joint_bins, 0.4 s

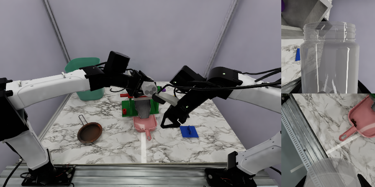R joints 60 81 84 -67 -13 7, 132 -102 236, 3 49 -87, 83 -50 -26, 62. L joints -52 97 91 -22 13 -86, 285 -32 297, 36 -81 -46, 22 -41 89, 63. Camera -176 7 636, 77 -1 -64, 0 -100 1

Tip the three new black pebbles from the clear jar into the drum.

128 128 128 128 128 128 138 144 152 177 86 166 102 103
